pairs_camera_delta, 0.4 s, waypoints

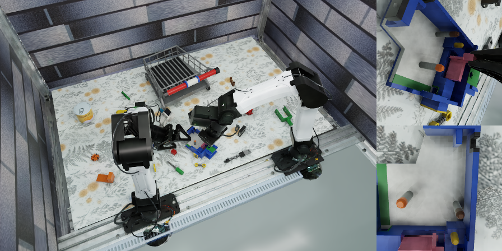R 75 58 1073, -20 43 88, 66 -60 45, 8. L -29 64 1049, 79 31 53, 61 -34 -71, 93. Camera 955, 0 -59 -81

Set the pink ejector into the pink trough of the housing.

R: position x=+7 y=+7 z=+9 rotation rx=-0.3 ry=+1.1 rz=-1.3 grip=-5 | L: position x=+0 y=+0 z=-1 rotation rx=+0.1 ry=+0.1 rz=+0.1 grip=+1
